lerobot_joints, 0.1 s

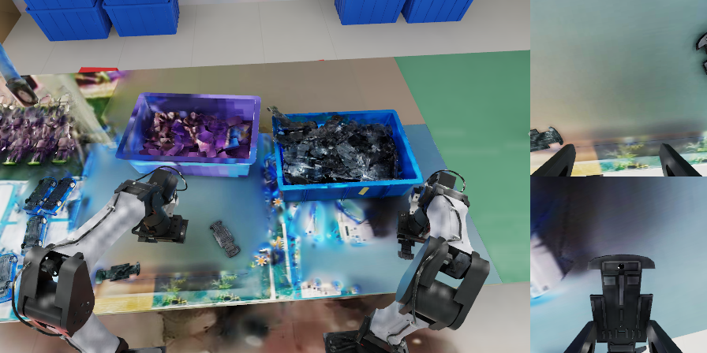R joints -33 92 67 -57 1 -14, 259 -475 80, 9 -7 -99, -32 -95 4, 45. L joints -20 100 77 -65 2 -13, 300 198 85, 1 -2 -100, -13 -99 2, 76. Camera -86 -49 932, 56 -4 -83, -7 -100 -1
{"right_j1.pos": -32.9, "right_j2.pos": 92.4, "right_j3.pos": 66.6, "right_j4.pos": -57.1, "right_j5.pos": 1.2, "right_j6.pos": -14.3, "right_grip.pos": 49, "left_j1.pos": -20.2, "left_j2.pos": 100.2, "left_j3.pos": 76.5, "left_j4.pos": -64.9, "left_j5.pos": 1.8, "left_j6.pos": -12.9, "left_grip.pos": 82}

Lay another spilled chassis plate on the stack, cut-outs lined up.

{"right_j1.pos": -18.1, "right_j2.pos": 83.9, "right_j3.pos": 60.6, "right_j4.pos": -61.8, "right_j5.pos": 1.2, "right_j6.pos": -7.9, "right_grip.pos": 41, "left_j1.pos": -8.4, "left_j2.pos": 91.3, "left_j3.pos": 66.7, "left_j4.pos": -64.9, "left_j5.pos": 2.0, "left_j6.pos": 29.0, "left_grip.pos": 77}
